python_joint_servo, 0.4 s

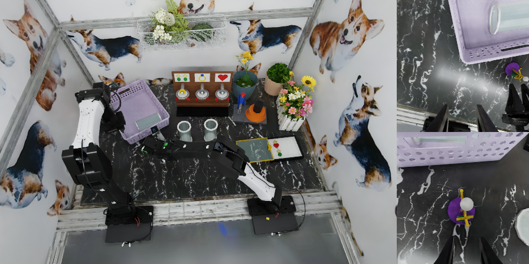R joints 64 134 105 -34 29 36, 301 160 46, 60 17 -79, 37 -93 8, 29. L joints 7 98 95 -83 0 -13, 317 337 191, 8 1 -100, 33 -94 2, 32. Camera -197 1 977, 52 -1 -85, -6 -100 -2
right.servo_j([1.123, 2.332, 1.829, -0.590, 0.500, 0.628])
right.gripper.move(0.029)
left.servo_j([0.116, 1.708, 1.664, -1.451, -0.008, -0.224])
left.gripper.move(0.032)

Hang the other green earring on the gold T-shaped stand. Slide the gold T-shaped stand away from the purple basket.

right.servo_j([1.141, 2.271, 1.796, -0.632, 0.507, 0.646])
right.gripper.move(0.030)
left.servo_j([0.109, 1.711, 1.663, -1.448, -0.006, -0.236])
